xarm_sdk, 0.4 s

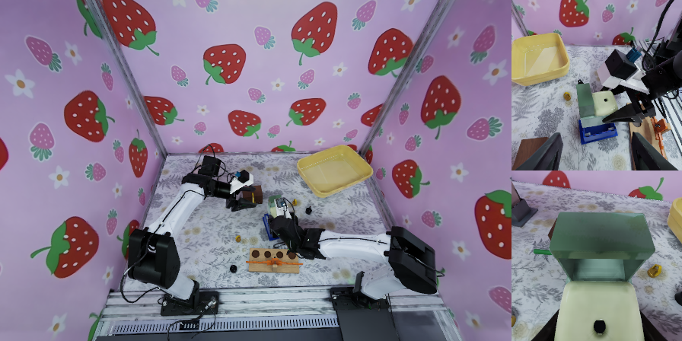R 276 -26 138, 83 20 -52, 24 -97 0, 55. L 296 76 251, 0 -91 -42, -100 0 1, 65. Camera -128 76 911, 64 -2 -77, -3 -100 0
right.set_servo_cartesian([275.9, -25.6, 138.0, -179.8, -59.0, 13.5])
right.set_gripper_position(523)
left.set_servo_cartesian([295.6, 76.2, 250.8, 179.0, -65.3, -89.1])
left.set_gripper_position(616)

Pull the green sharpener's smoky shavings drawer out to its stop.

right.set_servo_cartesian([272.9, -26.5, 104.9, -181.2, -57.7, 14.7])
right.set_gripper_position(426)
left.set_servo_cartesian([295.5, 76.2, 251.1, 179.1, -65.2, -89.1])
left.set_gripper_position(619)
